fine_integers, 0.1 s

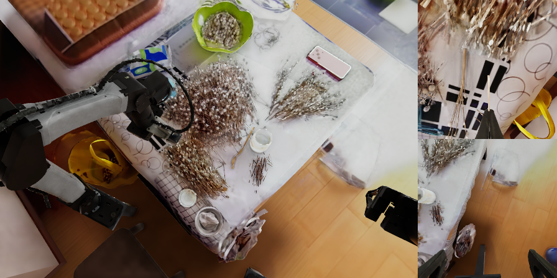R 280 -361 311, 47 -2 -88, -3 -100 1, 93. L 273 237 68, -3 2 -100, -100 4 3, 1. Camera 95 -54 786, 31 15 -94, 43 -90 0
27985,-36127,31064,30321,-415,7597,9320,27304,23728,6821,21712,-22598,-445,139

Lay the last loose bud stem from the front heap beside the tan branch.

27975,-36117,31060,30328,-411,7593,9320,27551,28126,7296,23175,-21165,-238,0
